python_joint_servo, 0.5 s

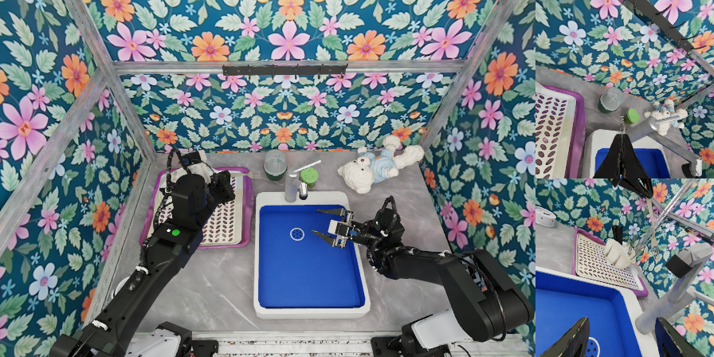R joints 17 86 26 57 -51 -37, 302 -75 180, 37 93 -6, 79 -28 55, 60. L joints -19 65 53 -2 0 -34, 375 177 309, 92 -31 -25, -14 -83 55, 2. Camera -109 70 892, 63 0 -78, -1 -100 -1
right.servo_j([0.301, 1.505, 0.448, 0.990, -0.888, -0.649])
right.gripper.move(0.060)
left.servo_j([-0.328, 1.133, 0.932, -0.040, -0.005, -0.599])
left.gripper.move(0.002)

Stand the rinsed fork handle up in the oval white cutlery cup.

right.servo_j([0.301, 1.505, 0.442, 0.985, -0.892, -0.647])
left.servo_j([-0.402, 1.393, 1.464, -0.597, -0.511, -0.754])
left.gripper.move(0.000)
